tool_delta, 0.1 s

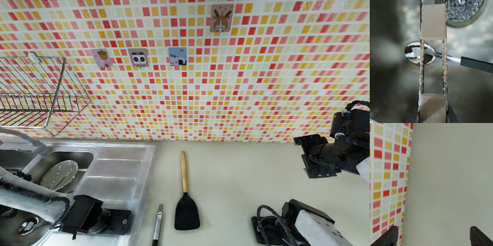R 408 408 253, 25 84 49, 11 48 -87, 80. L -677 559 119, -9 99 -12, 99 8 -7, 26. Camera 565, -2 68 73, 100 3 0

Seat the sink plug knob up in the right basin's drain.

R498504499497499500501 L503506511494499499474
